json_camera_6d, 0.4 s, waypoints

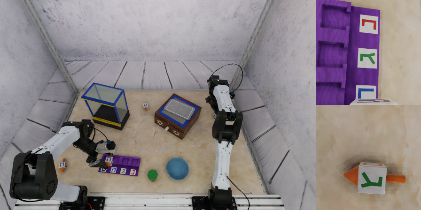R 362 27 1017, 33 53 79, 31 73 -61, 92. L -242 269 799, 58 67 46, -7 61 -79, 71. Camera 879, 0 -65 -76
{"right": {"position": [0.362, 0.027, 1.017], "rotation": [0.893, -0.444, -0.073, 0.311, 0.726, -0.614], "gripper": 0.092}, "left": {"position": [-0.242, 0.269, 0.799], "rotation": [0.809, -0.432, -0.399, -0.067, 0.606, -0.793], "gripper": 0.071}}

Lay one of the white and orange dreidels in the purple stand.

{"right": {"position": [0.362, 0.027, 1.017], "rotation": [0.893, -0.444, -0.074, 0.311, 0.726, -0.613], "gripper": 0.092}, "left": {"position": [-0.232, 0.276, 0.811], "rotation": [0.775, -0.447, -0.446, -0.114, 0.596, -0.795], "gripper": 0.066}}
